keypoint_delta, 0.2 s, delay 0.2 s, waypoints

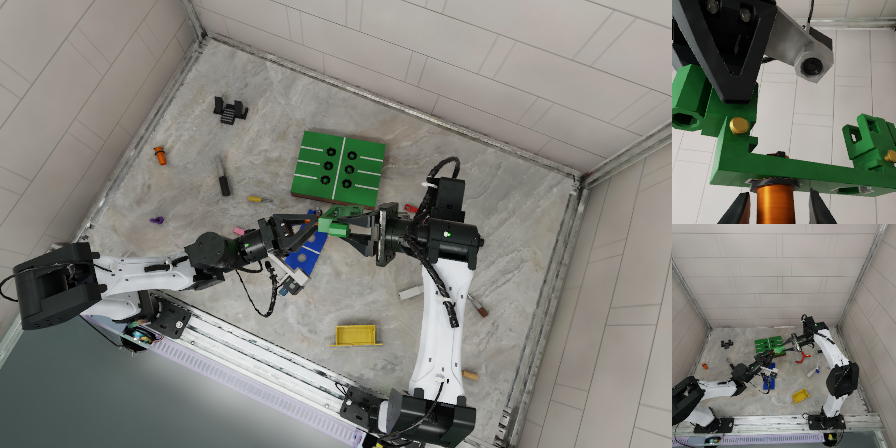R 16 704 183, -89 38 24, 2 -49 87, 26. L -42 745 203, 93 -18 33, 16 98 7, 32. Camera 1012, 0 97 26, 100 0 0

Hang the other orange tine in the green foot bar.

R500501500500487522498512476 L460514493498512506495504517
